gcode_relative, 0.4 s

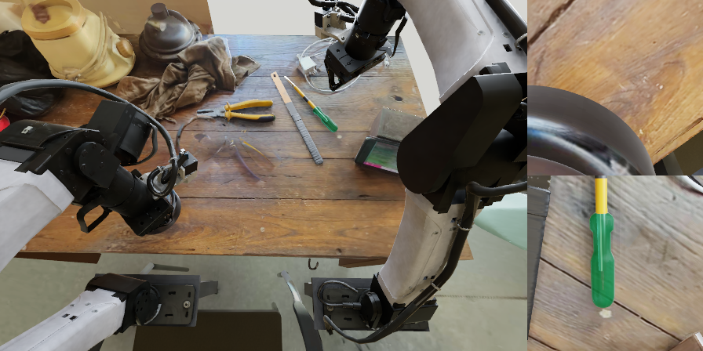R 442 -173 160, 14 3 -99, 57 -82 5, 50. L 162 189 96, -2 -7 -100, -67 -74 7, 32. Camera 54 -14 559, 38 1 -92, 2 -100 -1

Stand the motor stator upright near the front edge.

T1 G91 G1 X0.2 Y-0.4 Z-0.1 A0.1 B-0.2 C-0.5 S50.0
T2 G91 G1 X-0.9 Y0.5 Z-12.9 A0.4 B-0.1 C0.2 S0.0
